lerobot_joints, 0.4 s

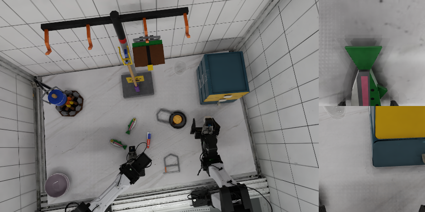R joints 1 90 22 41 8 4, 383 -321 73, 88 -12 -46, -13 -99 1, 94. L joints -52 106 62 -47 0 -52, 190 60 16, 0 1 -100, -2 -100 -1, 42. Camera 283 -74 1164, 19 -3 -98, -14 -99 0
{"right_j1.pos": 0.8, "right_j2.pos": 90.1, "right_j3.pos": 22.1, "right_j4.pos": 40.7, "right_j5.pos": 7.7, "right_j6.pos": 3.7, "right_grip.pos": 100, "left_j1.pos": -51.9, "left_j2.pos": 105.8, "left_j3.pos": 62.2, "left_j4.pos": -46.9, "left_j5.pos": -0.3, "left_j6.pos": -51.7, "left_grip.pos": 44}

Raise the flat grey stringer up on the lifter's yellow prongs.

{"right_j1.pos": 0.8, "right_j2.pos": 90.1, "right_j3.pos": 22.1, "right_j4.pos": 40.7, "right_j5.pos": 7.7, "right_j6.pos": 3.7, "right_grip.pos": 100, "left_j1.pos": -51.6, "left_j2.pos": 106.4, "left_j3.pos": 62.2, "left_j4.pos": -46.9, "left_j5.pos": -0.3, "left_j6.pos": -51.2, "left_grip.pos": 46}
